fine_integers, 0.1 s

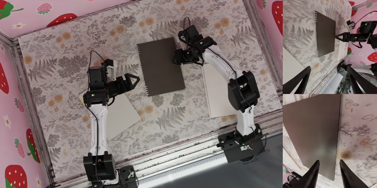R 423 -148 33, 5 38 -92, -11 -91 -39, 51. L 374 103 172, 11 -74 -66, -5 -67 74, 92. Camera 178 118 1422, 11 -4 -99, -31 -95 0
42270,-14847,3345,-27390,1665,-318,5069,37355,10332,17227,22995,-46,1578,9171

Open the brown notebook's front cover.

41751,-15187,1732,-27558,1472,-119,4970,37257,9878,17183,23027,-94,1319,9196
